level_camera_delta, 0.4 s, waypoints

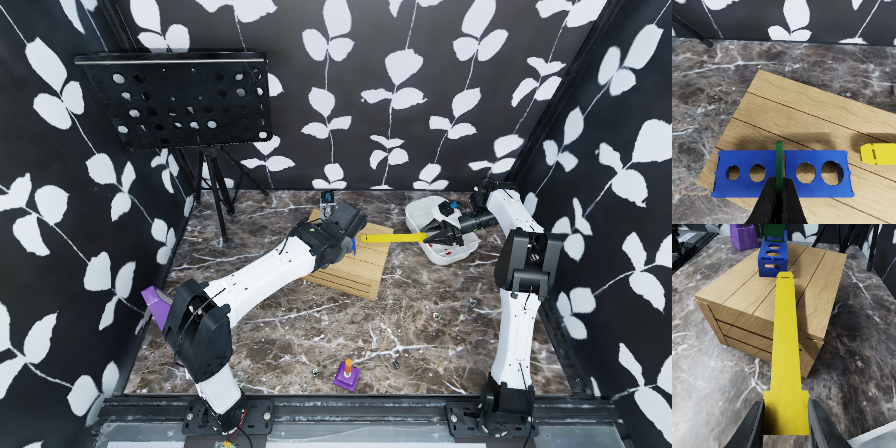R 266 730 552, -89 45 -5, -7 -5 100, 33. L -13 663 499, -4 69 72, 100 -1 7, 4. Camera 871, 1 78 63, 100 -1 0

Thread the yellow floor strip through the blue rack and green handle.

R499499492493500501489 L501503500499500501496
